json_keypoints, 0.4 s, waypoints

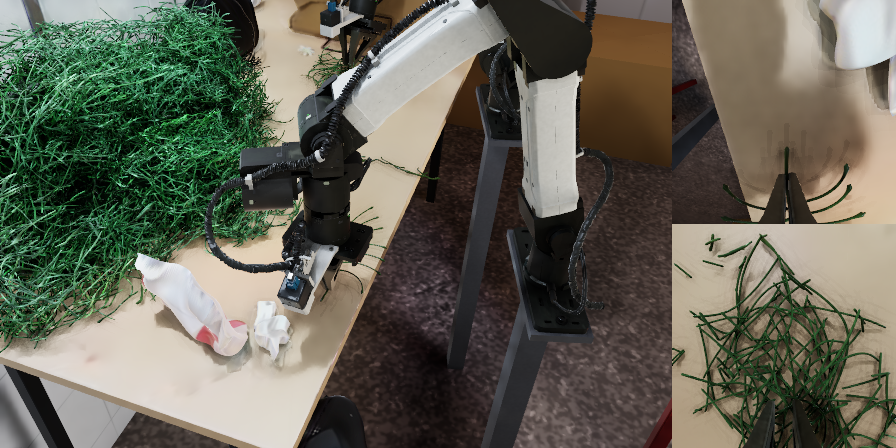R 307 -358 44, 21 36 -91, 81 -58 -4, 13. L 306 278 27, -1 -1 -100, 94 -33 -1, 3. Camera 258 886 646, 5 -76 -65, -100 -6 0
{"right": {"points": [281.7, -401.8, 153.2, 293.8, -348.8, 44.9, 320.7, -368.0, 43.6]}, "left": {"points": [307.3, 278.7, 147.1, 316.3, 273.9, 27.0, 294.9, 281.5, 27.2]}}

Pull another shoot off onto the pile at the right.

{"right": {"points": [270.5, -311.0, 193.8, 288.0, -260.9, 84.9, 314.0, -280.6, 84.9]}, "left": {"points": [307.3, 278.7, 147.0, 315.1, 274.2, 27.0, 296.2, 280.8, 27.1]}}
